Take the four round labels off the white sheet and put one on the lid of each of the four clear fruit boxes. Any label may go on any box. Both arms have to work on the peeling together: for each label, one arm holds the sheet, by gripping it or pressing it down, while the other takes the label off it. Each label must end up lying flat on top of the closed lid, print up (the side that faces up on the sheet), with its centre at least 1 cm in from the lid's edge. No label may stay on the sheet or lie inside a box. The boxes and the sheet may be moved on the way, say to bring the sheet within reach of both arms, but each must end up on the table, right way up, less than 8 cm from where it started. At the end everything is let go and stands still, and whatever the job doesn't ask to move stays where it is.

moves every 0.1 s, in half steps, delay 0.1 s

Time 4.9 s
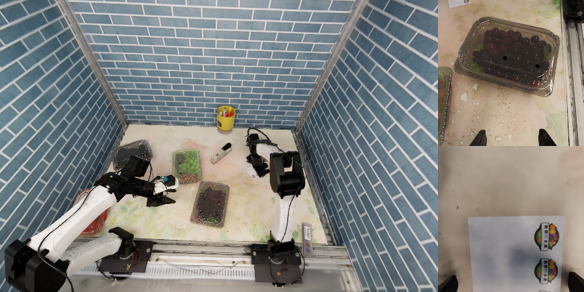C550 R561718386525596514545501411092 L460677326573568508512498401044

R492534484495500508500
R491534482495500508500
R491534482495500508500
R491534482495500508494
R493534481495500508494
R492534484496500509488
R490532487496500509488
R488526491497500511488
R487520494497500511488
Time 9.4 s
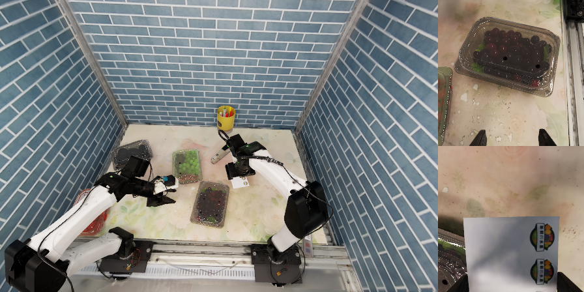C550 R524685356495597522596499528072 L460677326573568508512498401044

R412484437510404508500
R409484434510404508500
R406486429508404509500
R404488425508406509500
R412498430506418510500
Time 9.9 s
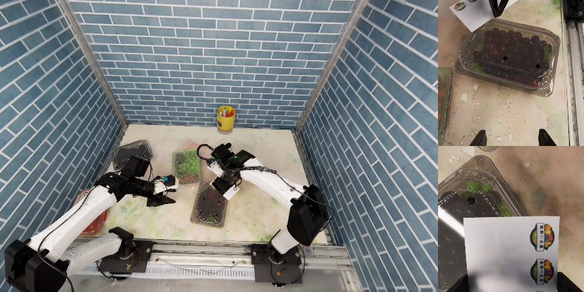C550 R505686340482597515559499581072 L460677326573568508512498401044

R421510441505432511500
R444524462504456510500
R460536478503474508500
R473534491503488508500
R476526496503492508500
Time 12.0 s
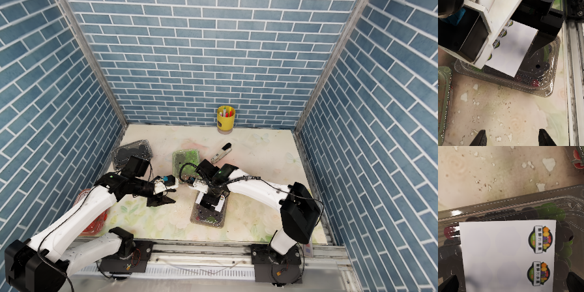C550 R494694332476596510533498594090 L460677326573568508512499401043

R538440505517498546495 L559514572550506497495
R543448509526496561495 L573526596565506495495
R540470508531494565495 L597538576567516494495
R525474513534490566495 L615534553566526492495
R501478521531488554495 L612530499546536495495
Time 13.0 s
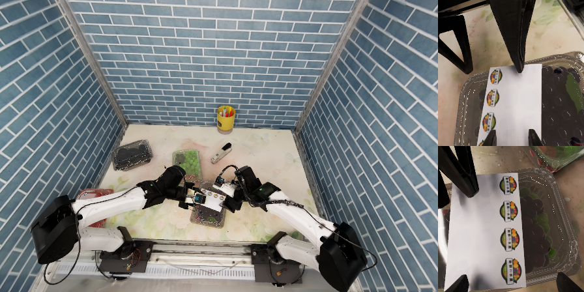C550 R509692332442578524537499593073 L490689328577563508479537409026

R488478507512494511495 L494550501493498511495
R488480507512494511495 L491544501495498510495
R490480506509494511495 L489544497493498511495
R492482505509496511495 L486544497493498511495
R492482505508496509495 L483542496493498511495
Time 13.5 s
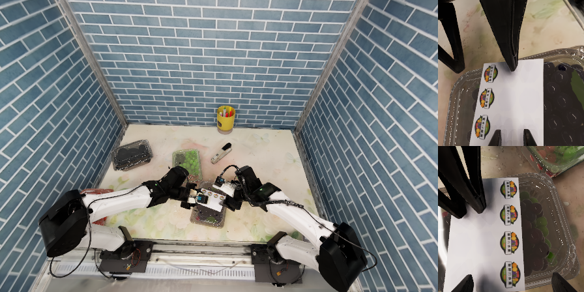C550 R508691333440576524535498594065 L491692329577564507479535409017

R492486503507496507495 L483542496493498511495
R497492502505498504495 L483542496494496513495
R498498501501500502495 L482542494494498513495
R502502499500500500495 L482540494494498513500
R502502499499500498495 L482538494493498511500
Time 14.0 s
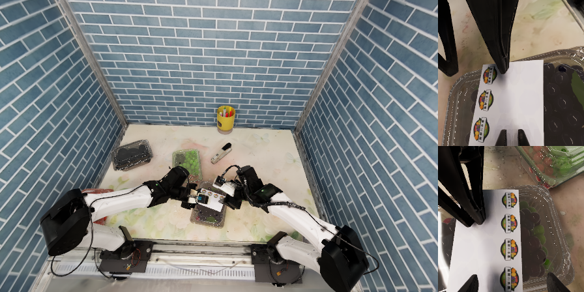C550 R507689333436573526533495594055 L492693329577564506478535409007

R502502499499502498495 L481536493493496511500
R502502499499502498495 L481534493493496511500
R502502499499502498495 L480534491494498513500
R503502501499502498495 L480534491492498514500
R503502501499502498495 L480534491492498514500
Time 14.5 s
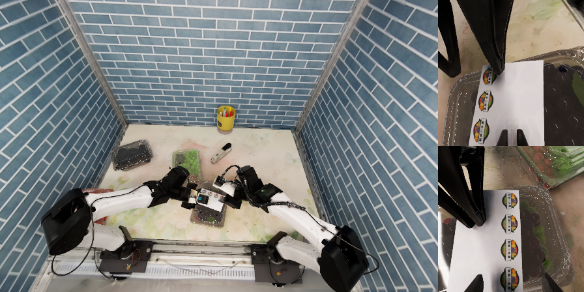C550 R507689333436573526533495594047 L492693329577563506478536409007

R503502501499502498495 L480534491492496514500
R503502501499500498495 L480536491492496514500
R503502501499502498495 L480534491491496512500
R502502499499500498495 L480534491491496512500
L480534491492496514500
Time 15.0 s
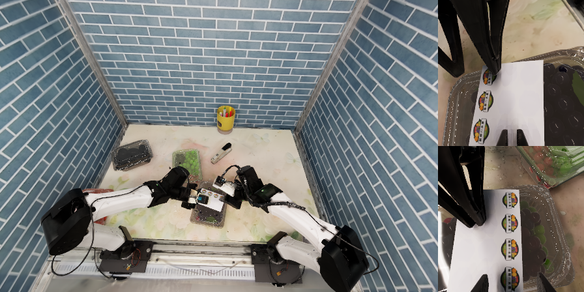C550 R507689333437573526533496594038 L492693329577563506478536409007

L480536491492498514500
L480534491492496514500
L480534491491496512500
L480534491491496512500
R502514499496502498500 L480534494492496514500
R504528495491504494500 L480536491492496514500
R504540495486504490500 L480534491492496514500
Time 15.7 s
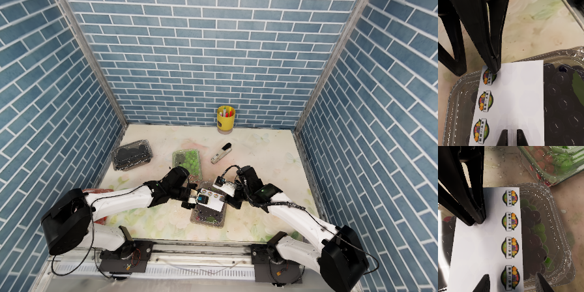C550 R508689333437574526534496594037 L492693329577563506478536409007

R506550494483504487500 L480534491491496512500
R506542494486502490500 L480534494492496514500
R503528493491502494500 L480534491492496514500
R505522492492502495500 L480534491491496512500
R505524492491502494500 L480534491491496512500
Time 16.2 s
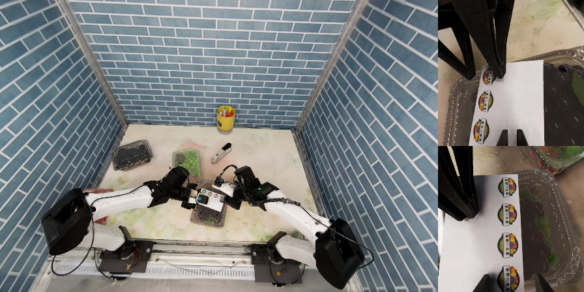C550 R508694334441577523535499594037 L492693329577563506478536409007

R503522493492500495494 L480534491491496512500
R505522492494500494494 L482534490492498514500
R506520494494500494488 L480534491492498514500
R506518494496502493488 L481534493493496511500
R507514496497502495488 L481532493493496511500
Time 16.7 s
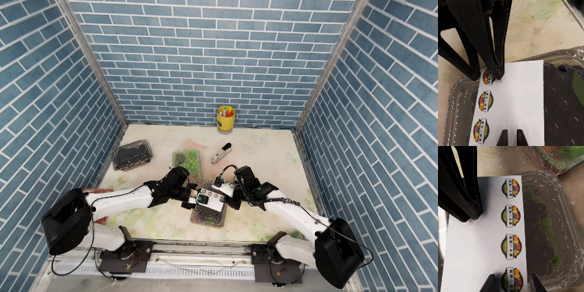C550 R507694333440577522534501594025 L492693329577563506478536409007

R508510497500502496488 L483532492493496511500
R507498500503502498489 L480532491491498512500
R505488504508504502491 L480534491492496514500
R503468505514504508494 L480534491492496514500
R500452504519502512494 L483532492493496511500
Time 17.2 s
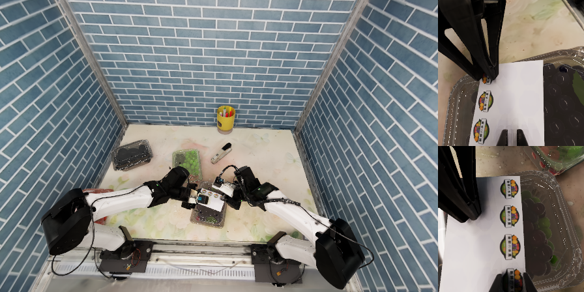C550 R508693333440577523535499594016 L492693329577563506478536409007

R498456504516500511504 L481532493493496511500
R497474502510500508500 L481532493493496511500
R497488502505500504500 L480534491492496514500
R497492502 L480534491492496514500
R497492502 L480534491492496514500
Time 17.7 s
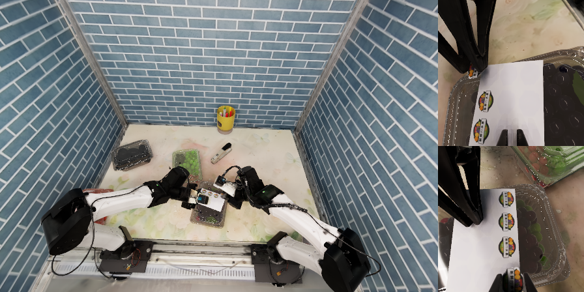C550 R508688334438573529536494593016 L492693329577563506478536409007

R496492500 L480532494493496511500
R496492500 L481532495493496511500
R496492500 L480532494494496513500
R497496499 L480532491492496514500
L480532491491496512500
L481532493491496512500
L481532493493496511500
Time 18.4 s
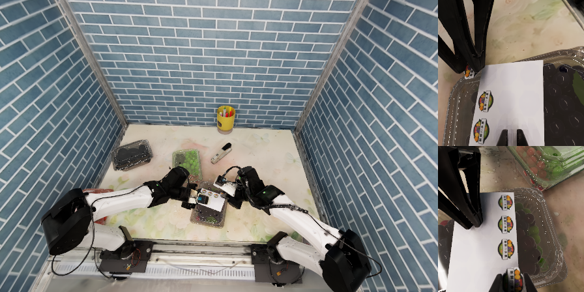C550 R508687334437572530536493593016 L492693329577563506478536409007

L483532492493498511500
L483532492493498511500
R493476507498502501507 L482532490492498514500
R483452515497504499500 L482534490492496514500
R456442546497508499500 L480532491491496512500
R432444575496514498500 L481532493493496511500
R416474597492518495500 L481532493493496511500
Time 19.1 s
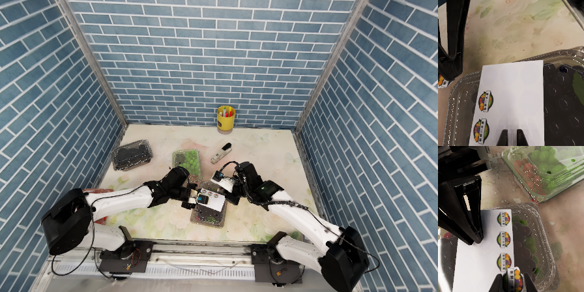C550 R503681337436571530537493593016 L492693329577563506478536409007

R408492606491520494500 L481532493492496514500
R405494616493522497500 L480532491492496514500
R400490619497522499500 L481532493492496514500
R401488621500522500500 L481532493493496511500
R400490619500522500500 L481532495493496511500
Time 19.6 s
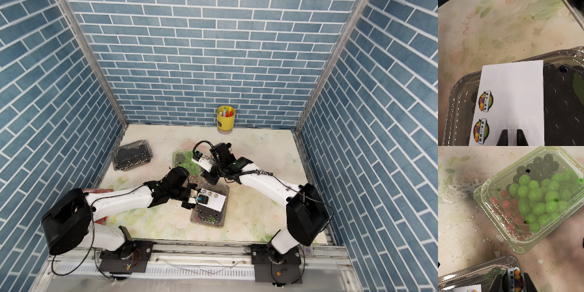C550 R481680360442575532546498589016 L492693329577563506478536409007

R405500613497520499500 L480532494493496511500
R413514603495520496500 L480532491492496514500
R440538575493516493500 L482534490492498514500
R462558552493512493500 L480532491492498514500
R485564528493508493500 L481532493493496511500
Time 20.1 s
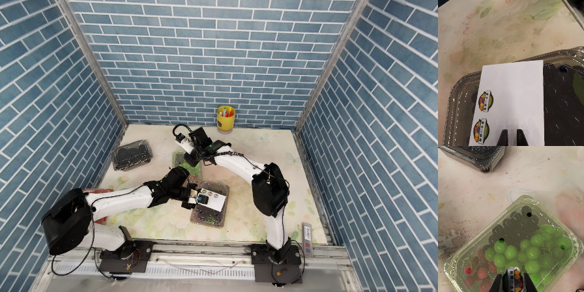C550 R464680378443573538554499584016 L492693329577563506478536409007

R490558522496506493500 L481532493491496512500
R490540522 L483532492493496511500
R488530522 L480532491492496514500
R490528518 L482532490492498514500
R492532514499502498500 L481532493492496514500
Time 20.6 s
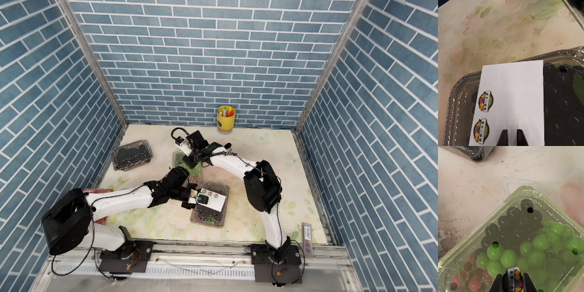C550 R463688380446576537556500583016 L492693329577563506478536409007

R496536512 L481532493493496511500
R497542511496502493500 L481532493493496511500
R499540510496502493514 L481532493493496511500
R500536507496500493508 L481532493492496514500
R500526507497500495533 L480534491492496514500
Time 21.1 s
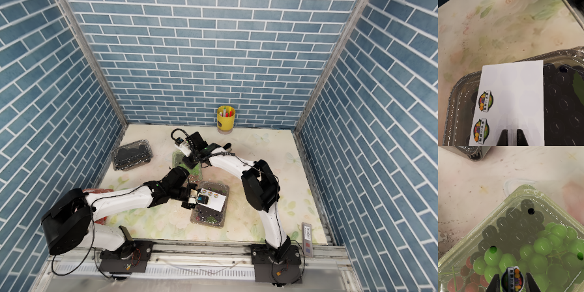C550 R462691380446576536556500583024 L492693329577563506478536409007

R500518507500500496527 L480534491492496514500
R500514507501502497516 L481532495493496511500
R501510509 L481532495493496511500
R500496507502500499500 L481532493492496514500
R500482507504500502500 L482532490492498514500
R513468494508500502500 L480532491492496514500
R528452480513500502500 L480532494491496512500
R558442450522498501495 L483506496499496506500
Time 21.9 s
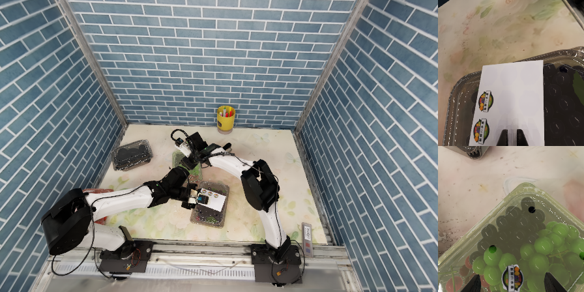C550 R463691380447577536556500583053 L492693329578563506478536409007

R579424430532498502495 L486480497506496499500
R593428414542496502494 L489466497508496495500
R597436414550494504494 L489454497511498491500
R600454414552494503494 L471450513505500492500
R602464418550496502494 L451446528501502494500
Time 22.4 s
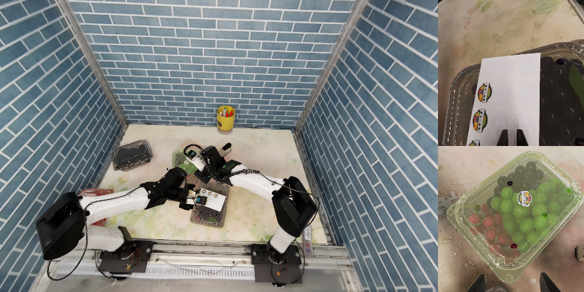C550 R484685357447571546554486583043 L488693329575565509480537409007

R599462420550496502494 L433442548485506502508
R600460419552496503494 L432436557475514509508
R599466413550494502494 L473446547460522515521
R597476407547494499494 L508470524449528520517
R548506407530482488494 L544488484456526516513
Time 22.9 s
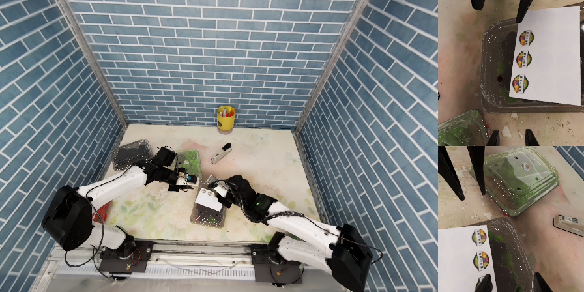C550 R503681338442555560550466580034 L476688345567575503480521404025

R507538409514472477494 L559490463468520506500
R487572442497478464494 L557480455483514496500
R498594471491488459494 L557470474492506491500
R511582495490500464494 L543466497497500488500
R515562502494502471494 L533462508500498486500
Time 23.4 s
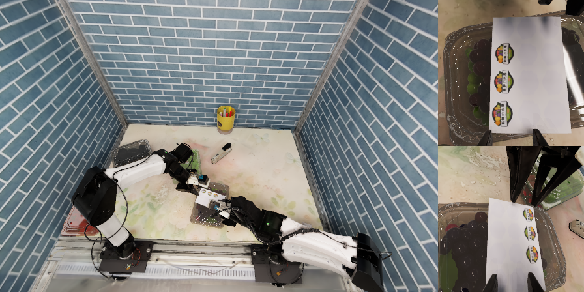C550 R503688323439559553532458585023 L483693339557580482468501405033

R514538503497502480494 L525460510502498485500
R514536503497502483494 L525460510504500483500
R515530502498502485494 L525460510505500485500
R515526502498502485494 L525460510505500485500
R519526500498502485495 L522462510505500485500
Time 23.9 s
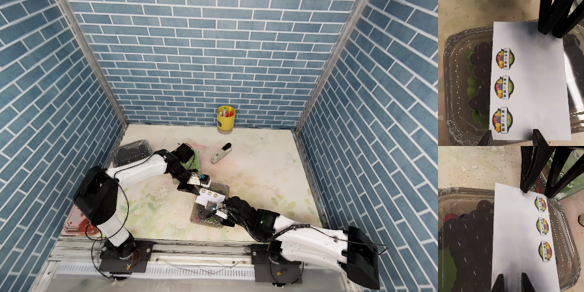C550 R502692323442563552530458585012 L485692340558580482470501405033

R519526500498502485500 L518472503502502487500
R521524499498502485500 L511480498502502492500
R521526499498502485500 L505486497
R521524499498502485500 L503490498
R521522499499502487500 L500492500
